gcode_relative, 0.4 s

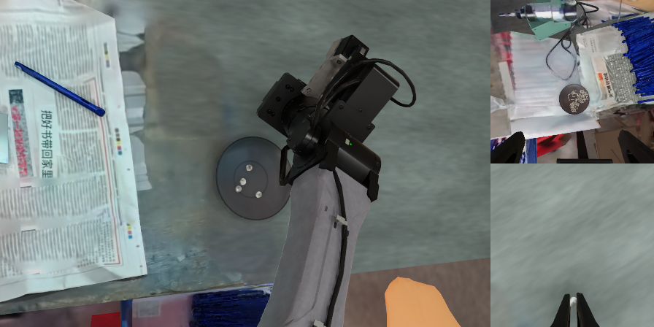R 570 -481 47, 50 -20 -84, -38 -92 -1, 8. L 276 295 309, 45 0 -90, 0 -100 0, 92. Camera 333 -144 715, 19 -38 -91, 10 -91 40

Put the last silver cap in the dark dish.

T1 G91 G1 X-0.2 Y0.0 Z0.6 A-0.1 B-0.2 C0.0 S0.0
